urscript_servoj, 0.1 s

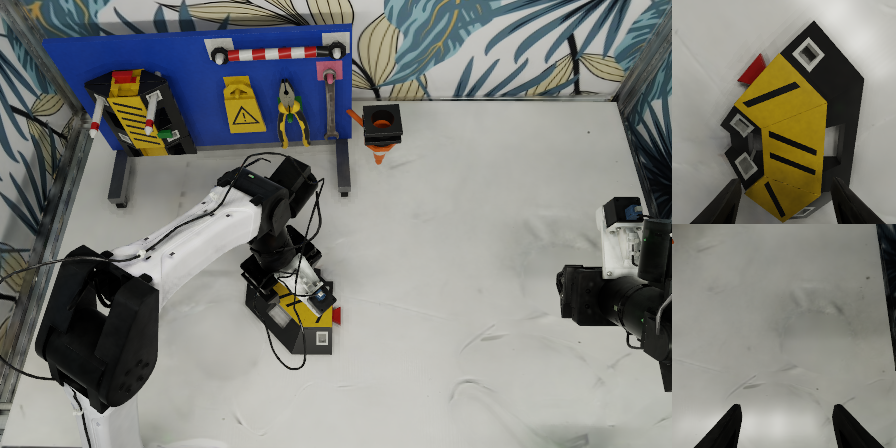R joints -4 53 57 -57 -2 -3, 249 -317 218, 57 0 -82, -1 -100 0, 64. L joints -31 115 87 -63 10 105, 309 93 68, -10 -13 -99, -69 72 -3, 63. Camera -10 -2 861, 48 2 -88, 1 -100 -2
servoj([-0.0739, 0.9316, 0.9926, -0.9998, -0.0296, -0.0512]) # right
rq_move(76) # right
servoj([-0.5359, 2.0018, 1.5190, -1.0924, 0.1660, 1.8376]) # left
rq_move(78) # left

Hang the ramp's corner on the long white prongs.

rq_move(77) # right
servoj([-0.5399, 2.0132, 1.4763, -1.0387, 0.1623, 1.8254]) # left
rq_move(75) # left
